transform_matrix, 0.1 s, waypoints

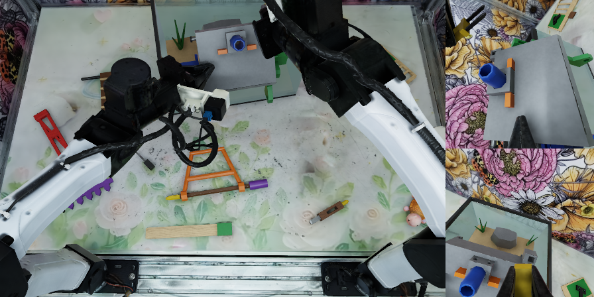R 433 -69 357, 85 24 -46, 37 -90 21, 17. L 379 45 256, 68 -69 -24, -39 -6 -92, 0. Camera -1 3 844, 34 2 -94, 1 -100 -2
right matrix: 0.367 0.374 0.852 0.433 0.352 -0.904 0.245 -0.069 0.861 0.210 -0.463 0.357; gripper: 0.017
left matrix: -0.619 -0.392 0.680 0.379 -0.720 -0.063 -0.692 0.045 0.314 -0.918 -0.243 0.256; gripper: 0.000

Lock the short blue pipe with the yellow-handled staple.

right matrix: 0.335 0.253 0.907 0.470 0.202 -0.960 0.194 -0.043 0.920 0.118 -0.373 0.368; gripper: 0.000
left matrix: -0.612 -0.392 0.687 0.379 -0.727 -0.062 -0.684 0.045 0.310 -0.918 -0.247 0.255
